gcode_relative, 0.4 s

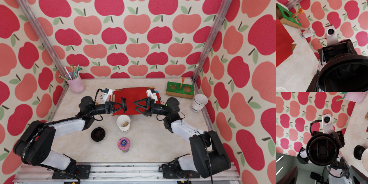R 264 -66 270, 15 99 7, 22 4 -97, 87. L 287 17 237, 16 -99 0, -48 -8 87, 10. Camera -139 -82 861, 65 1 -76, -1 -100 -2

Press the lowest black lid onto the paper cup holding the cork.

T1 G91 G1 X1.7 Y27.1 Z1.3 A-1.0 B0.0 C1.5 S87.4
T2 G91 G1 X0.0 Y0.0 Z0.0 A0.0 B0.0 C0.0 S3.2
